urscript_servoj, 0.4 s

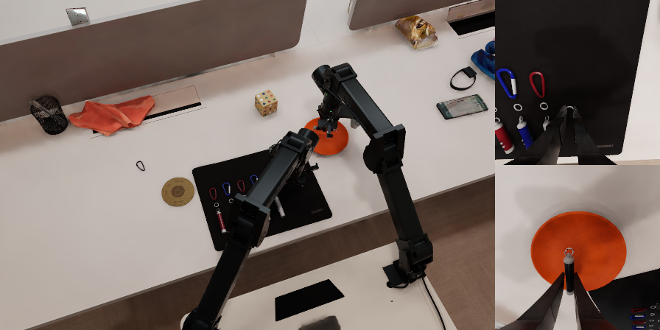R joints 5 147 147 -86 0 120, 496 -261 46, 2 0 -100, -90 43 -2, 12. L joints -47 147 140 -76 -8 -45, 354 -75 27, 15 0 -99, -6 -100 -1, 12. Camera -238 265 1246, 49 -17 -86, -33 -94 0
servoj([0.0855, 2.5720, 2.5571, -1.5092, 0.0055, 2.0872]) # right
rq_move(221) # right
servoj([-0.8218, 2.5665, 2.4368, -1.3223, -0.1356, -0.7860]) # left
rq_move(221) # left

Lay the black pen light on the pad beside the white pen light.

servoj([0.1162, 2.4711, 2.3987, -1.4495, 0.0072, 2.1189]) # right
rq_move(255) # right
servoj([-0.8284, 2.5747, 2.4248, -1.3018, -0.1578, -0.8098]) # left
rq_move(255) # left
